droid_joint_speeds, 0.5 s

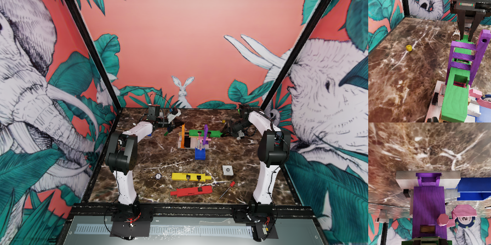R joints 1 122 102 -68 -39 94, 416 -191 116, 3 64 -77, -100 4 0, 16. L joints -11 111 78 -4 59 34, 443 64 183, 23 -92 -30, -97 -24 0, 0. Camera -129 56 874, 64 -1 -77, 1 -100 1

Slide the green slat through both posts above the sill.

[0.06, -0.01, -0.01, 0.06, 0.00, 0.08, 0.86, 0.00, 0.00, 0.00, 0.00, 0.00, 0.00, 1.00]
